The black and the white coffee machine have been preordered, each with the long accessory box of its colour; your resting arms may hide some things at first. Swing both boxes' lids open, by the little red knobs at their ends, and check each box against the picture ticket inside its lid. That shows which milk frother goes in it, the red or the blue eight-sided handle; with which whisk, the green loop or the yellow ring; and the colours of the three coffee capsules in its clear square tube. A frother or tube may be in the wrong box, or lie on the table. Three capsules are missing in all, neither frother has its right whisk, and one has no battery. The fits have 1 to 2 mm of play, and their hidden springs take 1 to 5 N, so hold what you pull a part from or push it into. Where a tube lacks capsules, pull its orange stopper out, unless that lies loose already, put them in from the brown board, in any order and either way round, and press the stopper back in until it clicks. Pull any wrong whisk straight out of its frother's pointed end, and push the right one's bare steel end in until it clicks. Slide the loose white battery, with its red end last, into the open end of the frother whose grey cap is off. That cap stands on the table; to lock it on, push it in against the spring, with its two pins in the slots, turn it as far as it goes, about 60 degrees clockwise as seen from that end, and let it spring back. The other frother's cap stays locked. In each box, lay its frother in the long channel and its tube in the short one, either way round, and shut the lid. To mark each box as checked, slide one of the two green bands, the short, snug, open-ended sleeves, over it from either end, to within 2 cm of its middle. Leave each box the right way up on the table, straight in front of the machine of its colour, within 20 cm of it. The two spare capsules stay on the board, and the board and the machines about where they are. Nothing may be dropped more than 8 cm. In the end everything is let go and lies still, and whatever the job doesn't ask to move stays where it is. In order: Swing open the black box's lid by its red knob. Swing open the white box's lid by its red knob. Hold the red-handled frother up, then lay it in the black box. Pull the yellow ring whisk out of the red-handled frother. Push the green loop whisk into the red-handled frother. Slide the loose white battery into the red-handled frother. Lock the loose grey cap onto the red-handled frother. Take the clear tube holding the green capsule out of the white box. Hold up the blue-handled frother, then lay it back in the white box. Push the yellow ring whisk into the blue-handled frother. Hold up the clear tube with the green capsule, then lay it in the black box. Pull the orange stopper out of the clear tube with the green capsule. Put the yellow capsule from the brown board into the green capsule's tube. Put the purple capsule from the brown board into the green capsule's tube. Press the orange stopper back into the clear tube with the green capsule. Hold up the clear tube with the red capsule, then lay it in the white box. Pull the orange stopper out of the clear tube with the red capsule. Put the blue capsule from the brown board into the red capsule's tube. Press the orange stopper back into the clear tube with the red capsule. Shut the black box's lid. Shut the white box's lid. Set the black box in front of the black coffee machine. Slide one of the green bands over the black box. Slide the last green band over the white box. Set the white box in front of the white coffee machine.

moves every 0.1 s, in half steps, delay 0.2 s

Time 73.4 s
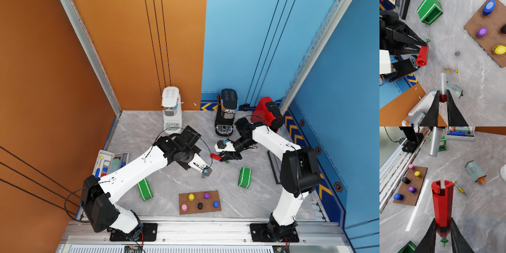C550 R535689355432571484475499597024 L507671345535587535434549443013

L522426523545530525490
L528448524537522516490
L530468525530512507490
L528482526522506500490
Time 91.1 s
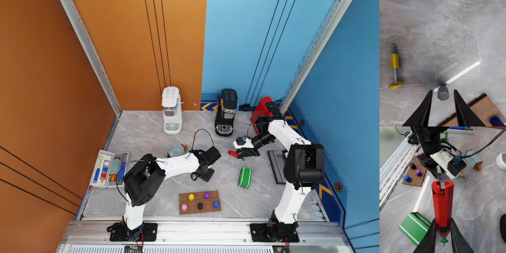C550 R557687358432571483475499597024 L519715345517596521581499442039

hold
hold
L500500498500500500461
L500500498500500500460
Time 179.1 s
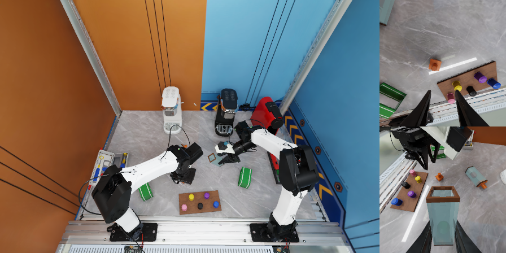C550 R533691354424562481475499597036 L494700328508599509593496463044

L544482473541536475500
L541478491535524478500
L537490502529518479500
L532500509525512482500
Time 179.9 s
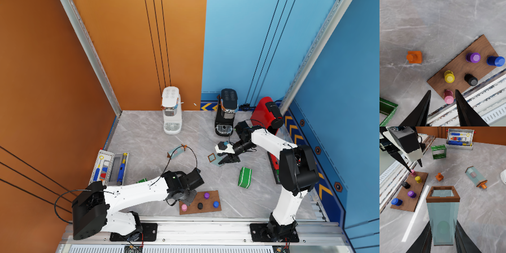C550 R533691354424562481475499597036 L497706316519595525580500441044

L528490510516508483500
L528492508516508483500
L528490508516508483500
L526486510514506486500
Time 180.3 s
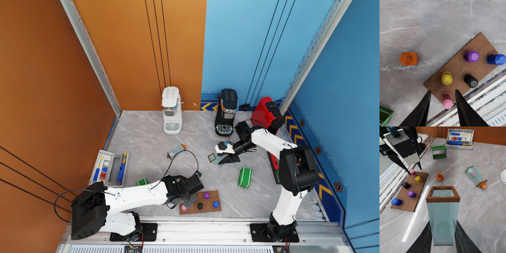C550 R533691354424562481475499597036 L499708315522594528578500438044

L524482512512504486500
L525478514510502486500
L520480513510502488500
L518480513508502489500
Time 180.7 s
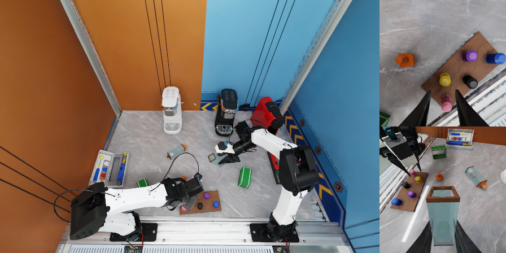C550 R533691354424562481475499597036 L499708315524593529577500437044

L518480511508502489500
L516484510507502491500
L511490508505502493500
L507496505
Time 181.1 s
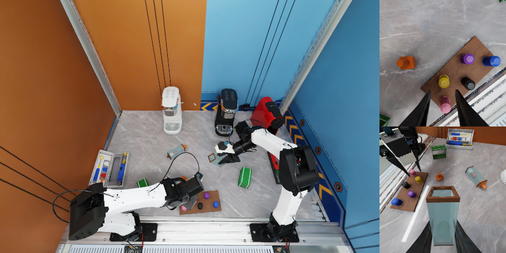C550 R533691354424562481475499597036 L501706316527591532577499436044

hold
hold
hold
hold
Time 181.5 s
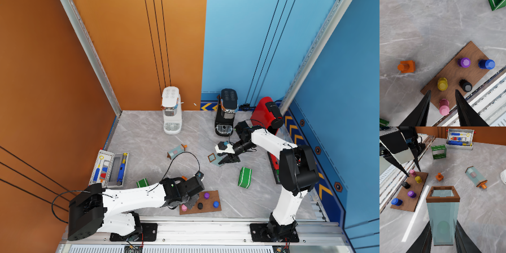C550 R533691354424562481475499597036 L502706316529590532576499435044

L498512502
L501522504
L503528504
L505530503
L505530503
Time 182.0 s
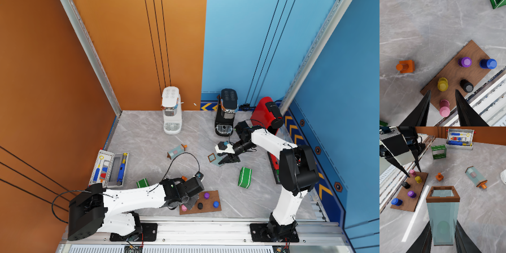C550 R533691354424562481475499597036 L502708316529590533576499435044

L503522504
L503520504
L503520504
L502524502
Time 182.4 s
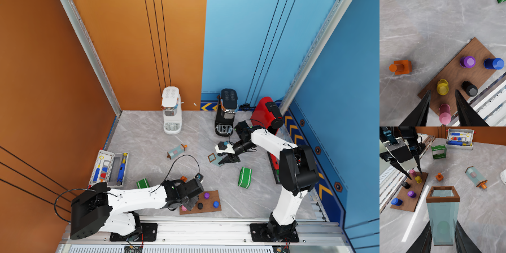C550 R533691354424562481475499597036 L502711316530590533576499435044

L500526500
L502518502
L502514502
L502510502
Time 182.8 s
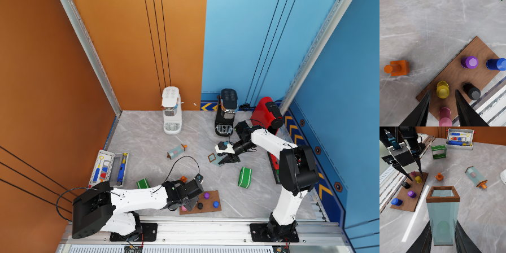C550 R533691354424562481475499597036 L502713316530590533576499435044

L500508500
L498510500
L498510500
L498508500
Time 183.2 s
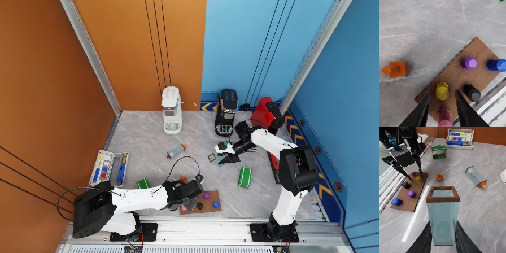C550 R533691354424562481475499597036 L503713317530590533576499435044

L498506500
hold
hold
hold
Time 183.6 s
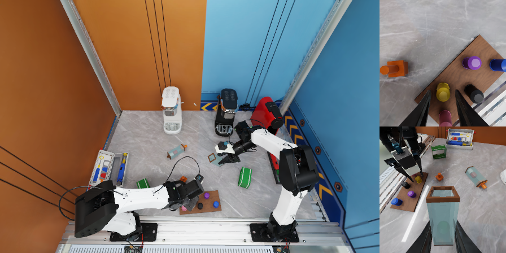C550 R533691354424562481475499597036 L502714317529590533576499435044

hold
L500500498500500500460
L500500498500500500460
L500500498500500500476
L502500498500500500477
L502500498500500500477
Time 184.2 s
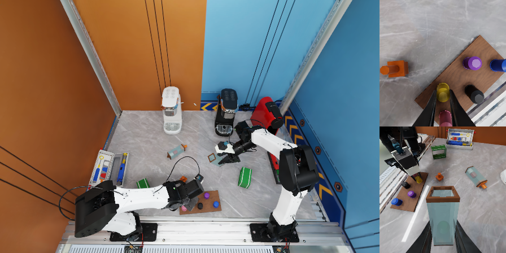C550 R533691354424562481475499597036 L502714317529590532576499435024

L502500498500500500477
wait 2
L500472500
L500442500
L504406512497498496490
L512374522496498490490
L517368542491498483490
L515378554485500480490
L518392564480502475490
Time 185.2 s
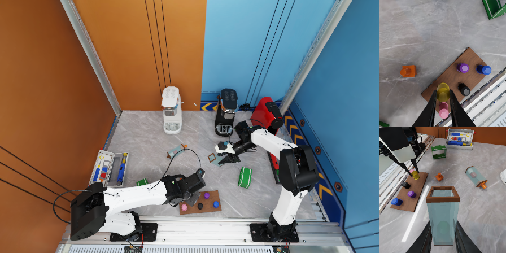C550 R533691354424562481475499597036 L505698321533588533578495438024

L527400567477506471490
L537406567475508468490
L543406566474510464490
L549404563476510461490
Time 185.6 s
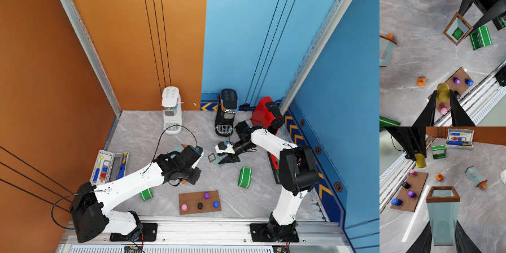C550 R533691354424562481475499597036 L508682337543585529580479444024

L553404562477510459490
L550444536483512470490
L544478511487512480490
L535504490490512489490
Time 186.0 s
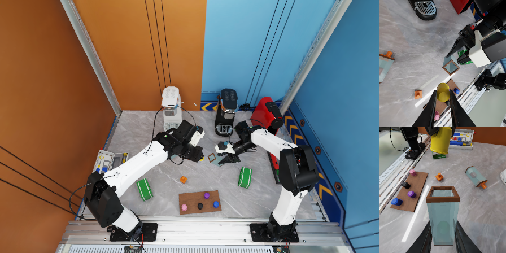C550 R533691354424562481475499597036 L515669352558579522575459448024

L533504493496510490490
L532498497498508490490
L530498499500506490490
L528502499501504492490
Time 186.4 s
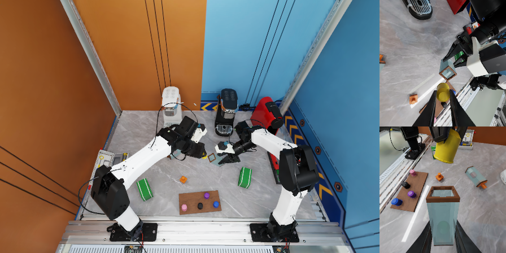C550 R533691354424562481475499597036 L517672351559579518573457448024

L526504498501504492490
L526506498501504494490
L520502499499504494490
L518498499501504494490
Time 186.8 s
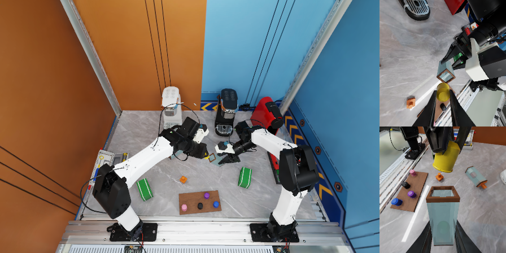C550 R533691354424562481475499597036 L520673351560578517573456447024

L514496498501502494490
L514492498501502494490
L512492496
L512490496501504496490
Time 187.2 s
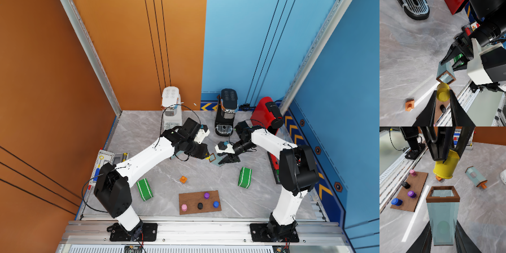C550 R533691354424562481475499597036 L520674352560578517573456448024

L510492496
L508492497
L506492499
L504494501
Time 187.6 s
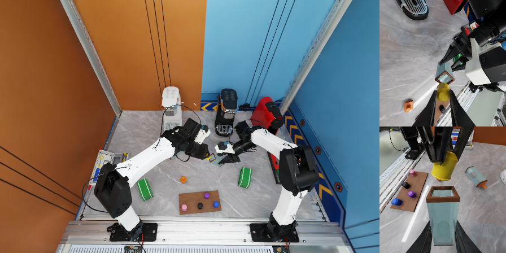C550 R533691354424562481475499597036 L521674351561577517572455447024

L504494501
L502494502
L502494502
L502496502
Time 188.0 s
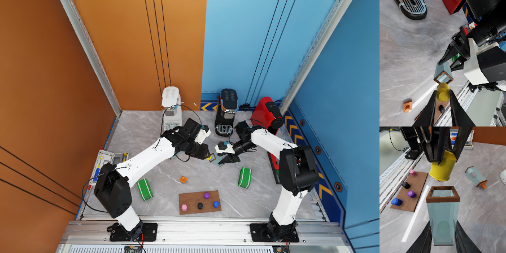C550 R533691354424562481475499597036 L522673351562577516571454447024

L500496502
hold
hold
hold
hold
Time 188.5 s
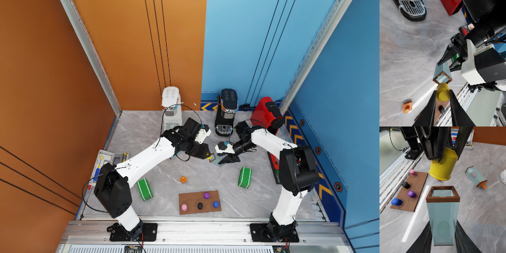C550 R533691354424562481475499597036 L522673351562577517571454446024

hold
L505506503
L509510505
L509510505
L509510505
L511508506
L511508506
L511512504
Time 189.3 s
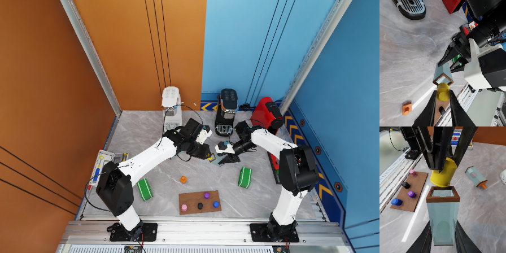C550 R533691354424562481475499597036 L523675352562577516571455446024

L507508505
L503504504
L500504502
L498504502
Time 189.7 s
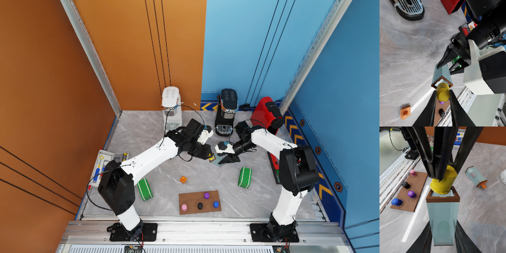C550 R533691354424562481475499597036 L524676352562577516570454445024

L498504502
L498506502
L498506500
L498506500
L496508499
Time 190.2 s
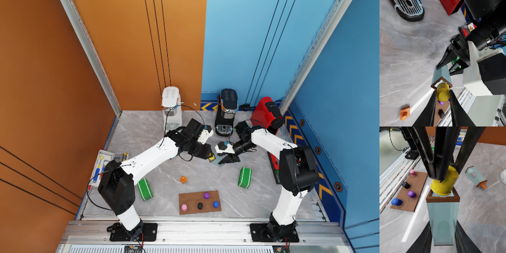C550 R533691354424562481475499597036 L525675352563576516570454445024

L496506499
L496506499
L498504498
hold
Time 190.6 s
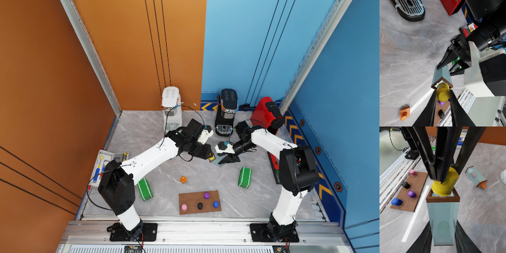C550 R533691354424562481475499597036 L525676352562576517571454446024

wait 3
L502498502
L505498505
L507498507
L512498510
L511498508
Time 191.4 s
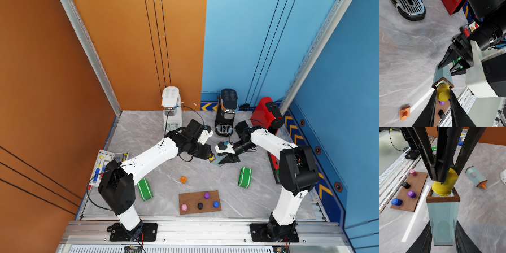C550 R533691354424563481475499597036 L525677352561577516571455446024

L511496506
L509496505
L507496505
L507496505
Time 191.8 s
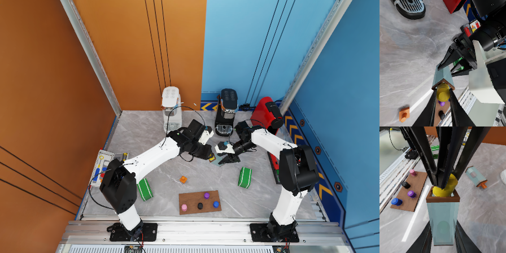C550 R533691354424563481475499597036 L525678352561577516571455446024

L505496505
L505496505
L505496505
L505496505
L505494505
L503492504
L503492504
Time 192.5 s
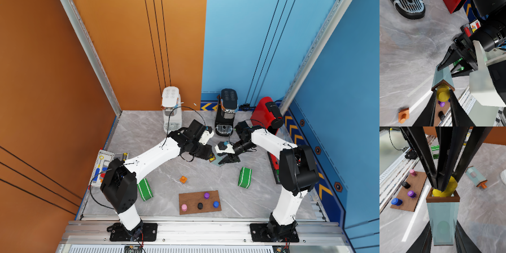C550 R533691354424563481475499597036 L526678353561577516571455446024

L503492504
L502492502
L502492502
L502492502
L502494502
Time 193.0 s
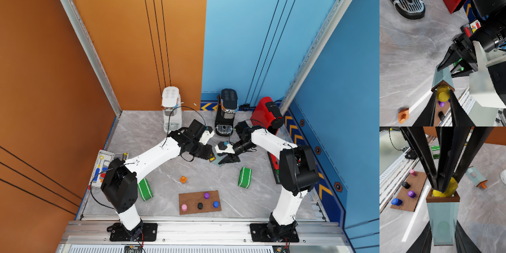C550 R533691354424562481475499597036 L526678353561577516571455446024

L502494502
L502494502
L502494502
L502496502
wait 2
L502498502500500498522
L502498502500500498522
L502498500500500498520
L497506494
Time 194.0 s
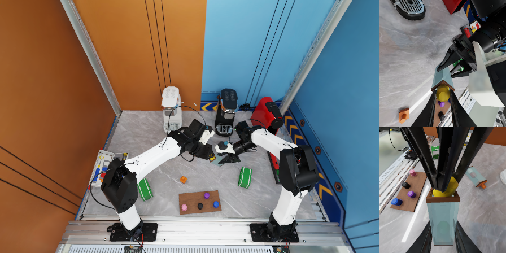C550 R533691354424562482475499597036 L527676354563576518571455446044

L492510491
L492512491494500503500
L492512491494500503500
L492510491494500503500
L478494487
L465476485
L452468463501502508500
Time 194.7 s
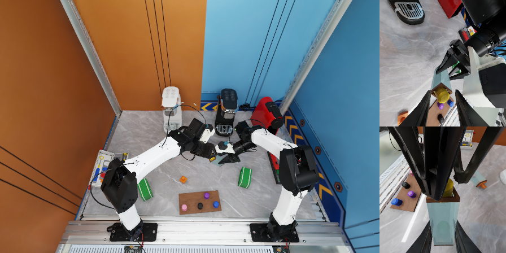C550 R533691354424562482475499597036 L527676354563576517571454446045

L442460444506502511500
L451466449509502509500
L456496442511502516500
L465526433510502523500
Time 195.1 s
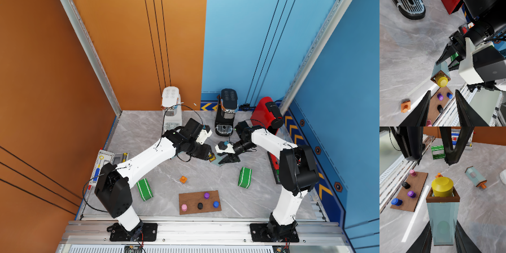C550 R533691354424562482475499597036 L521670348562577517571455446045

L465544423511502529500
L469530446512500522500
L479534461515496520500
L489548469518494521500
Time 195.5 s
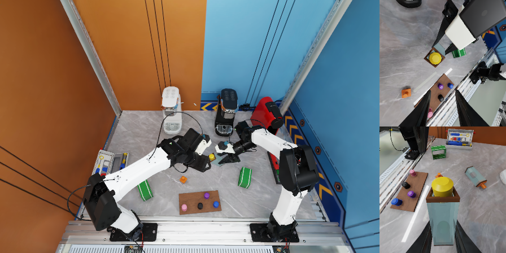C550 R533691354424562482475499597036 L518675333554582516572464441045

L496568462518496525500
L498548478517496518500
L505544491521494515500
L512550498523492515500
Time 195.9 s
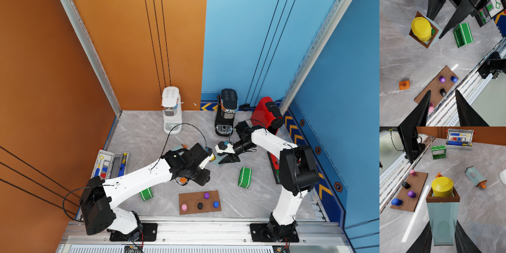C550 R533691354424562482475499597036 L517685325545588518574475437045

L517566491521494519500
L515560494517494518500
L509556503517492516500
L503546508516492512500
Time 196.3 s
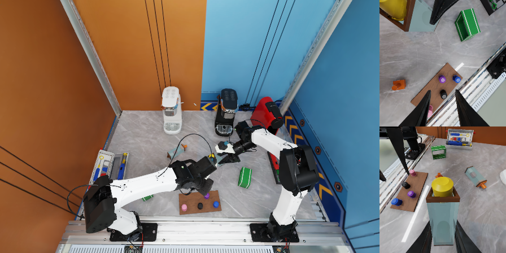C550 R533691354424562482475499597036 L520693320538590522574484435045

L501542506516494510500
L499540504514494510500
L499534506514494510500
L499528506511494508500
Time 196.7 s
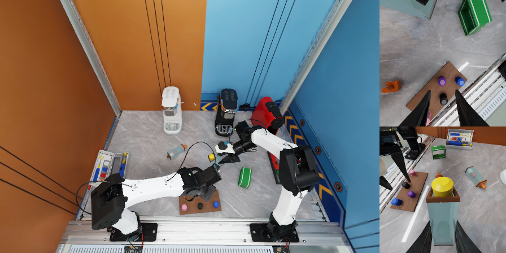C550 R533691354424562482475499597036 L521700319534590526575491435045

L497526509511494508500
L493526507509494509500
L493526507509496509500
L493528505509496509500
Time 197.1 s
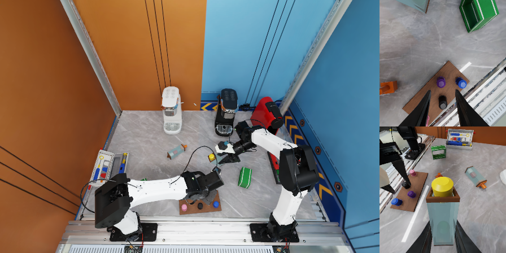C550 R533691354424562482475499597036 L522703318532590528576494435045

L493522507509496507500
L493518509509496507500
L494512511507496505500
L494510511507496505500
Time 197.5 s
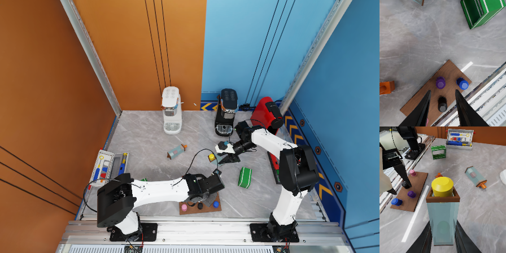C550 R533691354424562482475499597036 L522705317531591529576495435045

L491510509507496505500
L491510509507496505500
L491508509505496505500
L495506505
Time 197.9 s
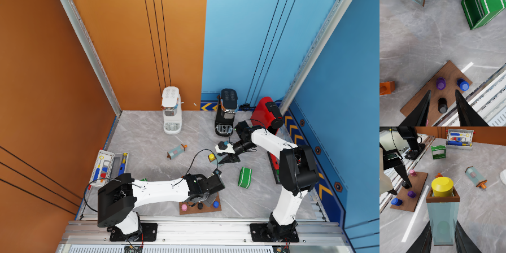C550 R533691354424562482475499597036 L521705318530590531576497435045

L497502505
hold
hold
hold
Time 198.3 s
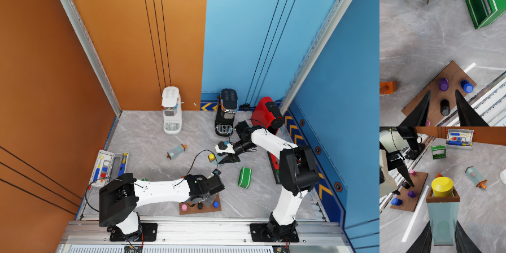C550 R533691354424562482475499597036 L521706319528590532577499436045

hold
L500510500
L502522502
L502530502
L502532500
L504526501
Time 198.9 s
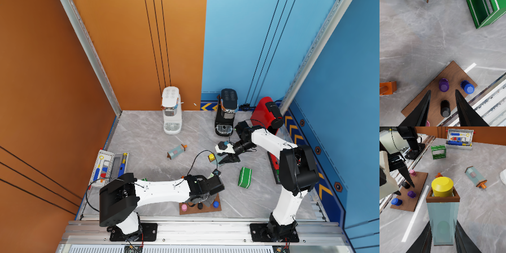C550 R533691354424562482475499597036 L521708319527591532577500436045

L507512503
L507512503
L504514501
L502520502
